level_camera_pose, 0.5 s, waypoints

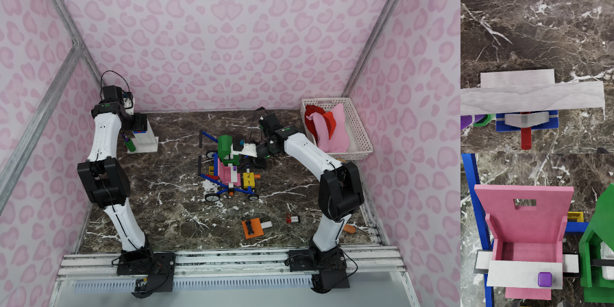R 44 817 498, -70 71 -4, -6 0 100, 28. L -387 788 662, -2 86 51, 100 -1 6, 81. Camera 986, 0 83 55, 100 0 0
R511704374430571496494500600028 L403697416498586551600499506081

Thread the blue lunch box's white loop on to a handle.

R511705374430571495494500600028 L402698415498587549600499506081
